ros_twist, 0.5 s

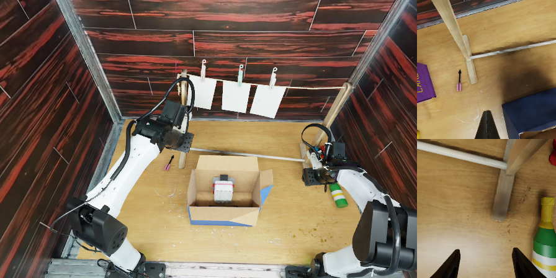R 345 -355 95, 39 -2 -92, 8 -100 5, 63. L 382 157 269, 53 -16 -83, -29 -96 0, 0. Camera -101 53 893, 63 2 -78, 3 -100 0

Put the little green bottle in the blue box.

right_twist: {linear: {x: -0.048, y: -0.100, z: -0.006}, angular: {x: 0.04, y: -0.09, z: 0.00}}
right_gripper: {position: 0.063}
left_twist: {linear: {x: 0.000, y: 0.000, z: 0.000}, angular: {x: 0.00, y: 0.00, z: 0.00}}
left_gripper: {position: 0.001}
